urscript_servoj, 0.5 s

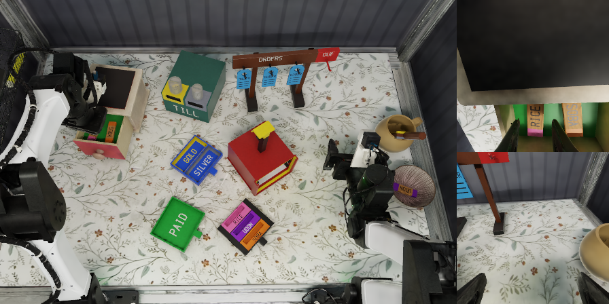R joints -3 83 16 50 1 1, 369 -323 114, 95 -6 -30, -7 -100 -3, 91. L joints 4 117 99 -61 -3 18, 437 345 103, 18 7 -98, -24 -96 -12, 31. Camera 1 2 928, 40 -1 -92, -1 -100 1
servoj([-0.0606, 1.4532, 0.2754, 0.8790, 0.0255, 0.0193]) # right
rq_move(0) # right
servoj([0.0614, 2.0380, 1.7200, -1.0571, -0.0572, 0.3227]) # left
rq_move(169) # left

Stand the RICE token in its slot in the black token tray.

servoj([0.0608, 2.0469, 1.6869, -1.0264, -0.0615, 0.3297]) # left
rq_move(170) # left
